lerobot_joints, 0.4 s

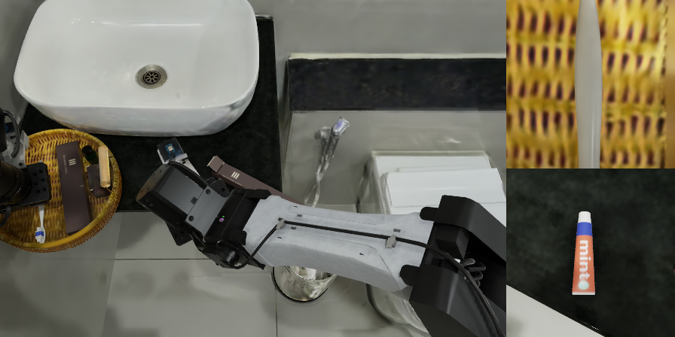R joints 62 113 78 -19 22 26, 285 96 83, 58 30 -75, 48 -88 2, 42. L joints 13 93 51 -32 -1 -2, 314 385 30, 26 7 -96, 26 -97 0, 31. Camera 0 -2 701, 49 -1 -87, 0 -100 1
{"right_j1.pos": 62.4, "right_j2.pos": 113.2, "right_j3.pos": 77.7, "right_j4.pos": -19.0, "right_j5.pos": 22.5, "right_j6.pos": 26.0, "right_grip.pos": 45, "left_j1.pos": 12.8, "left_j2.pos": 93.4, "left_j3.pos": 51.0, "left_j4.pos": -32.1, "left_j5.pos": -0.9, "left_j6.pos": -2.4, "left_grip.pos": 33}

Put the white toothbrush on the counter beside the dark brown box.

{"right_j1.pos": 62.9, "right_j2.pos": 113.6, "right_j3.pos": 76.5, "right_j4.pos": -16.1, "right_j5.pos": 25.3, "right_j6.pos": 27.7, "right_grip.pos": 44, "left_j1.pos": 13.1, "left_j2.pos": 94.2, "left_j3.pos": 50.4, "left_j4.pos": -31.5, "left_j5.pos": -0.5, "left_j6.pos": -2.7, "left_grip.pos": 33}
